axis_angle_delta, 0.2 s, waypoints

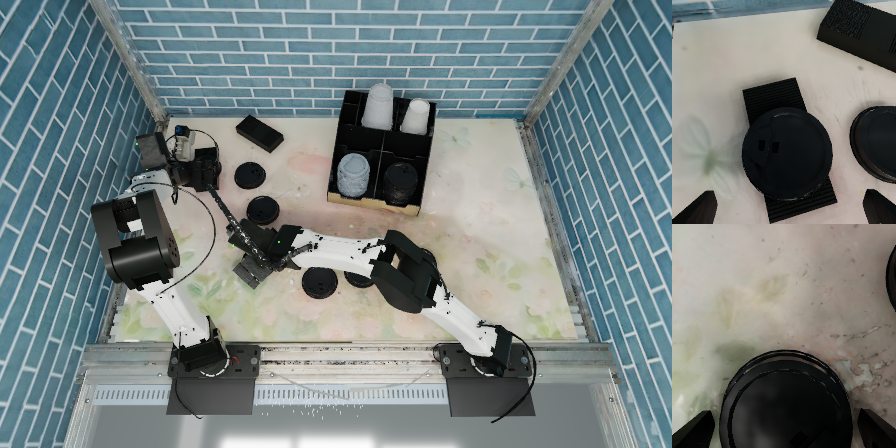R 244 229 20, 29 38 -88, 80 -60 0, 94. L 478 406 85, 68 -9 -72, -12 -99 1, 94. Camera -139 46 936, 47 -1 -88, 0 -100 1

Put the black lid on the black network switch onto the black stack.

right position: 0.1 0.0 -0.4; rotation: 0.02 -0.10 -0.99 0.8; gripper: 9.4
left position: 0.0 0.0 0.0; rotation: 0.35 0.19 0.92 0.1; gripper: 9.4
